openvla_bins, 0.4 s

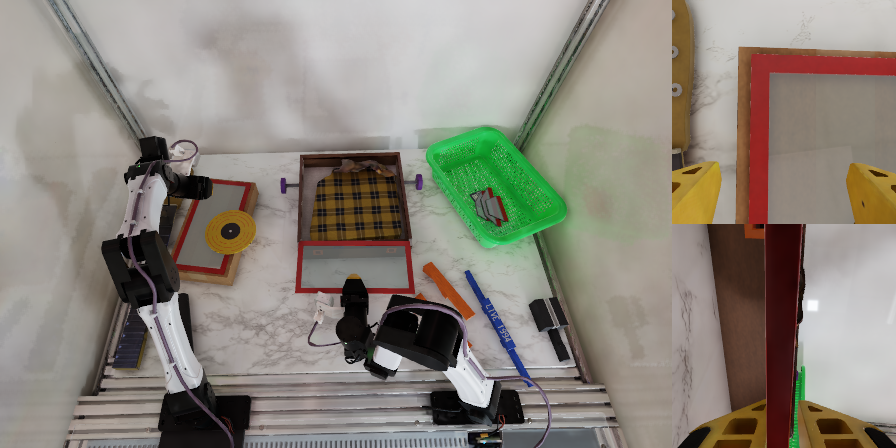R 45 140 989, -1 -80 60, -5 -60 -80, 11. L -390 -99 1084, 13 1 99, 99 8 -13, 60. Camera 986, -1 -52 -85

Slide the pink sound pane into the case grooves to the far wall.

128 128 128 128 128 128 30 128 128 128 128 128 128 165
